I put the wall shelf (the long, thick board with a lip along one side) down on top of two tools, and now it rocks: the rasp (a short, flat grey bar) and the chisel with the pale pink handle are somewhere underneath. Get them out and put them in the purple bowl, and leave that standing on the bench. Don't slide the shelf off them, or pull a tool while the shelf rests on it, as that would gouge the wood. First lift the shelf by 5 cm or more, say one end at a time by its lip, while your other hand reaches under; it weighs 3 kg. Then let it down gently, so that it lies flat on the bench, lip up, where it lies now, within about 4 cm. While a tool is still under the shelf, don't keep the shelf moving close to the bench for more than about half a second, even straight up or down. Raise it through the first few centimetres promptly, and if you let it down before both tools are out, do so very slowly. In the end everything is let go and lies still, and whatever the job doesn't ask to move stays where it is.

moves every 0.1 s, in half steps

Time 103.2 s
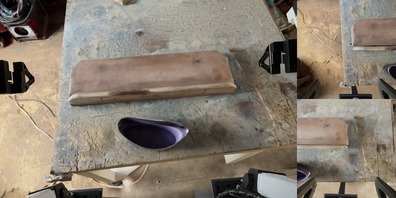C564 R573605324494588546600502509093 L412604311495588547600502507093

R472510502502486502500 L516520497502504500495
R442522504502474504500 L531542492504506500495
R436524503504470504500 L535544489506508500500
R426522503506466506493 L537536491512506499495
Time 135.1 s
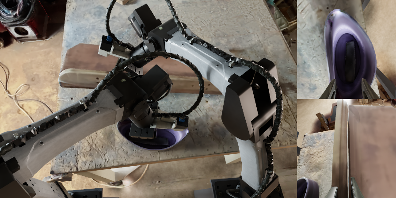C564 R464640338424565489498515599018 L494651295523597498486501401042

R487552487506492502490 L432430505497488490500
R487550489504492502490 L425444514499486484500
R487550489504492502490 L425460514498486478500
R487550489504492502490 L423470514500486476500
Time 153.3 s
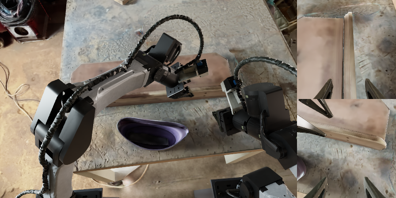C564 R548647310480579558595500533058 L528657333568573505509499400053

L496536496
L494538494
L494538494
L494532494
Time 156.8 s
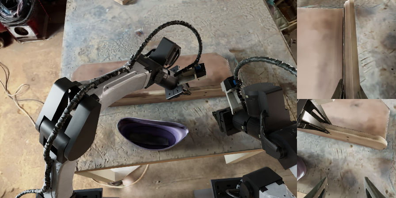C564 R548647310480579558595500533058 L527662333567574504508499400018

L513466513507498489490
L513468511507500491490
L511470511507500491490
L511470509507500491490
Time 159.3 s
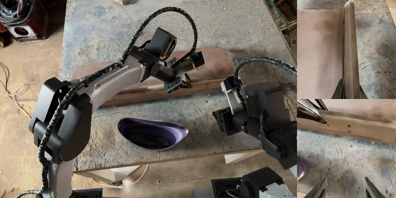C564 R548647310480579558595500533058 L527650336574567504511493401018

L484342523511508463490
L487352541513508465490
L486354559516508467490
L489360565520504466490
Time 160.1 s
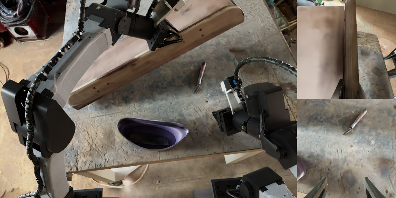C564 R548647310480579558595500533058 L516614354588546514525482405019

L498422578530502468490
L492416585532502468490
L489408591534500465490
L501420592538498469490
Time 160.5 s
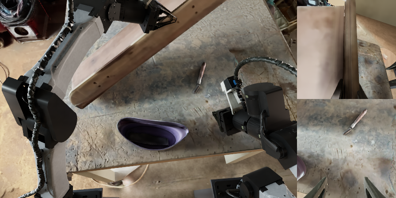C564 R548647310480579558595500533058 L511606364590538522532477408019

L510436583542500475490
L520448577545500481490
L531458568547502484490
L536462551549506486490
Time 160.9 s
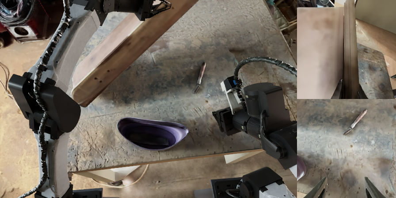C564 R548647310480579558595500533058 L508604373590534527537473411019

L535470538547500490490
L530472532544494493490
L530480528542490497490
L526478522540490499490
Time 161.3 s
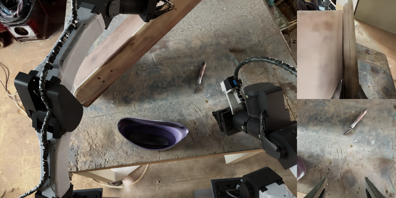C564 R548647310480579558595500533058 L511607375590533529538474411018

L515472517536492499490
L501462516534492499490
L493456519532490498490
L490452521532490498490
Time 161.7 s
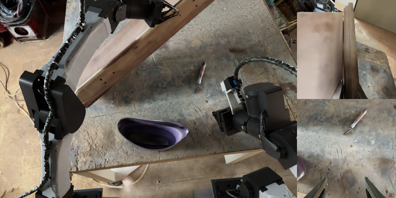C564 R548647310480579558595500533058 L514610374590535528537473411018

L490452521534490497490
L490452521534490497490
L490452521534490497490
L489452519532490500490
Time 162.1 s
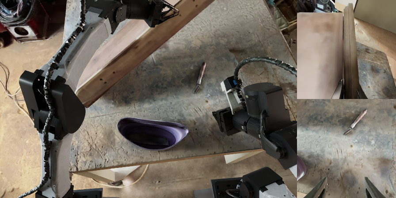C564 R548647310480579558595500533058 L514611374590534528538473411018

L489450519532490500490
L489450519532492498490
L489448519532492498490
L491440517532494496490
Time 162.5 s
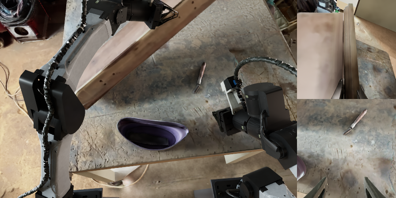C564 R548647310480579558595500533058 L514613374588537530541474412018

L493434515534496495490
L495428512536498493490
L495426510533500492490
L497426508533500492490
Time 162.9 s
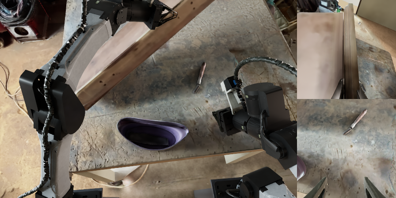C564 R548647310480579558595500533058 L513614375587538531542474413018

L499426508533500492490
L499424508533500492490
L499424508533502492490
L498422506533502492490
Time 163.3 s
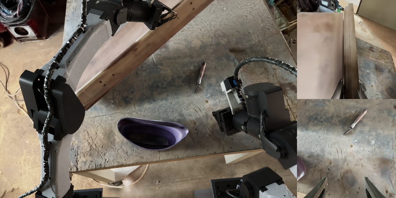C564 R548647310480579558595500533058 L513614375587538531543474413018

L500422506533502490490
L501420508533502490490
L503418508535502489490
L503418508535502487490
R498510528496512500500 L503416508535502487490
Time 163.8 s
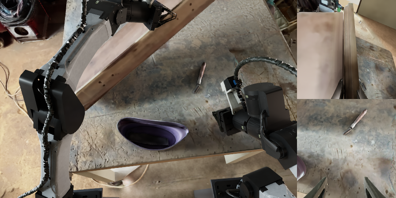C564 R548647310480580557595500532058 L513615375587539531543474413018

R494520557490522501500 L503418508533502488490
R491522575488528501500 L503416508533502488490
R493516589492534501500 L505416508533502488490
R493508595498538502500 L505416508533502488490
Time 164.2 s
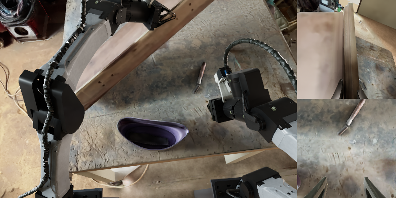C564 R547654319488587548598501521058 L512615375586539531543475413018

R493502593502538502500 L505416508533502488490
R493510593498538500500 L507416508533502488490
R495516591496540500500 L507416508533502488490
R494518587494538500500 L507416508533502488490
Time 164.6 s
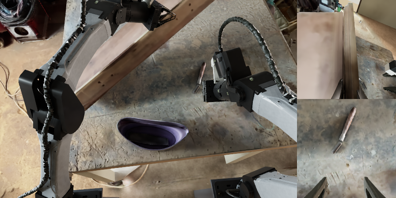C564 R545657333496589545600502504058 L512615375586540531543475413018

R496524583494538500500 L507414508533502488490
R498530580494536498500 L507414508533502488490
R502536578494536496500 L507414508533502488490
R504530558494528496500 L507414510533500486490
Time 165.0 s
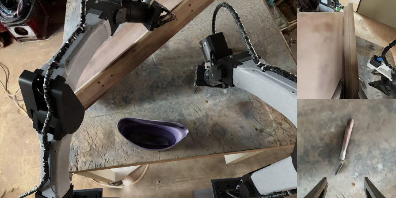C564 R543662346503591541599502489058 L512615375586540531543475413018

R506528548496526496500 L507414510533500486490
R509524537496522496500 L507414510533500486490
R511526535494520496500 L507414510533500486490
R512528527494518494500 L507414510533500486490
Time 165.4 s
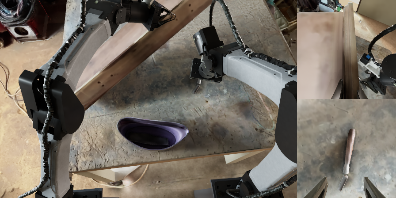C564 R542665354505592539598503481058 L512615375586540531543475413018

R513526519494516494500 L507414510535500485490
R513522513494514494500 L507414510535500485490
R515520511494512494500 L507414510533500486490
R515518511494512494500 L507414510535500485490
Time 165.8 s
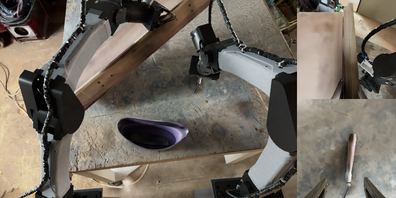C564 R541667357506592538597503477058 L512615375586540531543475413018

R515520509494512494500 L507414510535500485490
R515520509494512494500 L507414510535500485490
R514520503493510492500 L507414510535500485490
R516516499495508492500 L505414510535500485490
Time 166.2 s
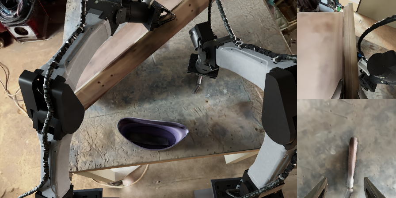C564 R541668359507593536597502474058 L512615375586540531543475413018

R516512495495506492500 L505414510535500485490
R516510495496506494500 L505412510535500485490
R516510495496504494500 L505412510535500485490
R514510495496504494500 L505412510535500485490
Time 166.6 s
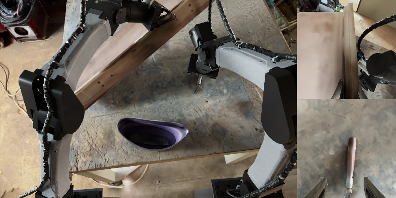C564 R542669359508593536596502473058 L512615375586540531543475413018

R512510497498504494500 L505412510535500485490
R510508497 L505412510535500485490
R506504498 L505412512535500487490
L505412512535500487490
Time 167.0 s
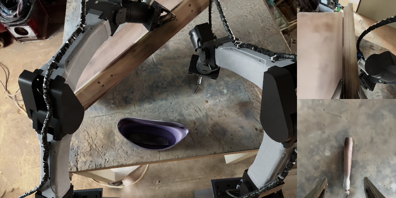C564 R543669359511593535596499472058 L512615375587540531542475413018

L505412512535500487490
L505412512535500487490
L505414512535500487490
R502516506498508500500 L505412512535500487490
R505528512498514500500 L505412512535500487490
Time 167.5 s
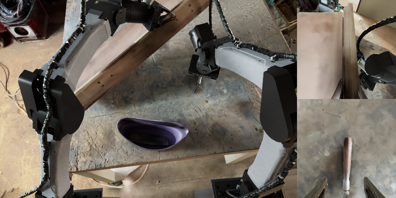C564 R543671359512593534595499470058 L512615375587540531542475413018

R505532516500518500500 L505414512533500488490
R503528518502512500500 L505414512533500488490
R501516520506508502500 L505414512535500487490
R500510522506504504500 L505414512533500488490
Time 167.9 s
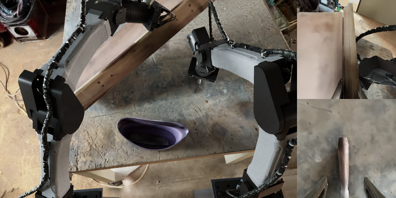C564 R544676359515594531594497465058 L512615375587540531542475413018

R499510520506502502500 L505414512533500488490
R497512516 L505414512533500488490
R495514512 L505414512533500488490
R497514510 L505416512535500487490
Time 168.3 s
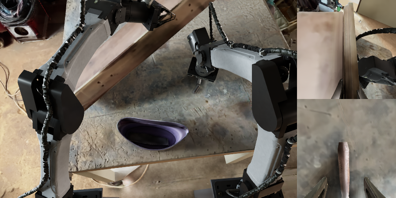C564 R545677361514593533593498464058 L512615375586540531543475413018

R497514508502500502473 L507418514535500487490
R498514504500500502473 L507418514535500487490
R498514500500500500482 L507418514535500487490
R500514496 L507418514535500487490
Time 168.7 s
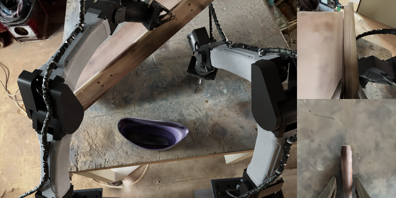C564 R544677362514593534593500464030 L512615375586540531543474413018

R500512496498500500469 L507420514535500487490
R502514496498500500471 L507420514535500487490
R502514494496500500487 L507420514535500487490
R501514492496498498486 L505420514535500487490
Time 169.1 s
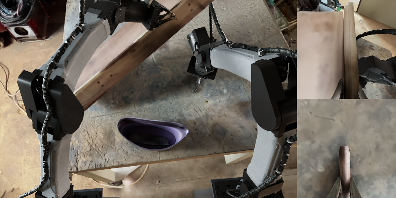C564 R544677363514593535593500464014 L512615375586540531543474413018

R501512492496498498486 L505420514535500487490
R501512492 L505420516535500485490
R501512492 L505420514535500487490
R501512492 L505420514535500487490
R501512492 L505420514535500485490
R501512492 L505420514535500485490
R501512492 L505420514535500487490
R501512492 L507420514535500487490
R501512492 L507420514535500485490
R501512492 L505420516535500485490
R493476482496484498490 L505420516535500487490
R486440475496468498490 L505420514535500487490
R474426452494454498490 L507420514535500485490
R463412437498446500490 L505420516535500485490
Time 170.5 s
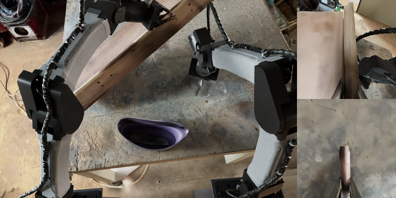C564 R544675358512594532596496474014 L512615375586540531543474413018

R453406431502440504490 L505420516535500487490
R443408432504438506490 L505420516535500487490
R441414432504436506490 L507420514535500487490
R445420432504438504490 L505420516535500485490
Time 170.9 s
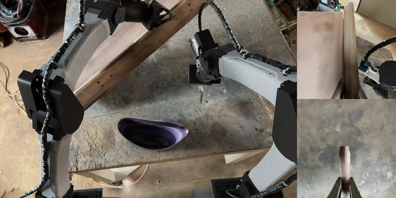C564 R538666347503595532600497500014 L512615375586540531543474413018

R447422430504438504490 L505420516535500485490
R447422428504438506490 L505420516535500487490
R444426426502438506490 L507420514535500487490
R442430424502436506490 L507420514535500487490
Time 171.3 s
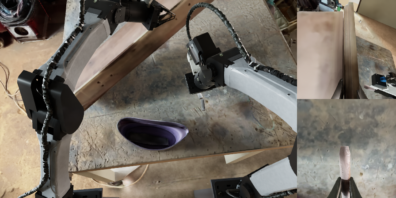C564 R532658337494595531596497527014 L512615375586540531543474413018

R436438424502436506490 L505420516535500487490
R436446422502438506490 L505420516535500487490
R432452423502438506490 L505420516535500487490
R430456423502440506490 L505420514535500487490
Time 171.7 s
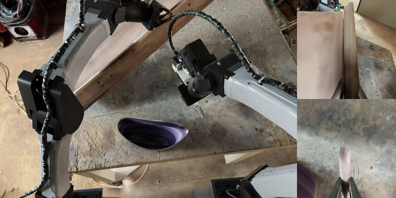C564 R523654326486595527585497553014 L512615375586540531543474413018

R426462423502440506490 L505420516535500487490
R424466425502440506490 L505420516535500487490
R444470446503456508490 L505420514535500487490
R444470448503456510490 L505420516535500487490
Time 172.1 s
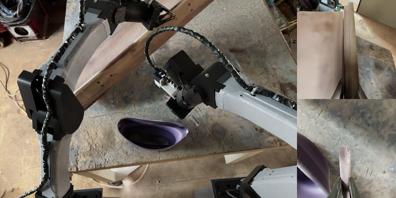C564 R514653316481596521569497573014 L512615375586540531543474413018

R440468444503454510490 L505420516535500487490
R446468454503462510490 L505420514535500487490
R440468446503458510490 L507420514535500487490
R434468447503456510490 L505420516535500487490
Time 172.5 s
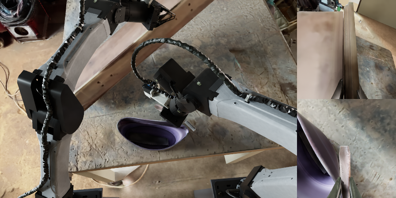C564 R507653309478596517555498584014 L512615375586540531543474413018

R443468456503462510490 L505420516535500487490
R436466455501460512490 L505420516535500487490
R441468462501462510490 L507420514535500487490
R441468460501462510490 L505420516535500487490
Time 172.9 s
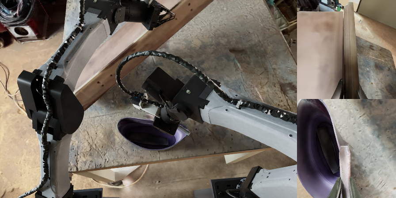C564 R500653303476596512540498592014 L512615375586540531543474413018

R449468466501470512490 L505420516535500487490
R458468469501474512490 L505422516535500487490
R462468475501476512490 L507424516535500487490
R460468473501476510490 L507424514535500487490
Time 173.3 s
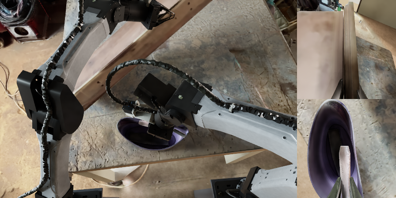C564 R496653299475596509530499595014 L511614375586540531543474413018

R460468475501478510490 L507424514535500487490
R462468477499480510490 L507424514535500487490
R466468478499480512490 L507424514535500487490
R466468478499480512490 L507424516535500487490
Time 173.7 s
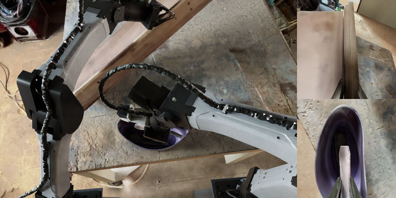C564 R494653297475596507524499597014 L511614375586540531543474413018

R466468476499480512490 L507424516535500487490
R468468478499484512490 L507424516535500487490
R473468484501486512490 L507424516535500487490
R477468488501490510490 L507424516535500487490
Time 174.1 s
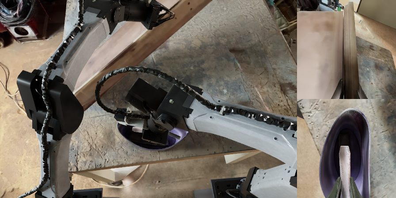C564 R492653295474596506520499598014 L511614375586540531543474413018

R479468490501490510490 L507424516535500487490
R479468490501492512490 L507424516535500487490
R479468490501492512490 L507424516535500487490
R483470491501492510490 L507424516535500487490
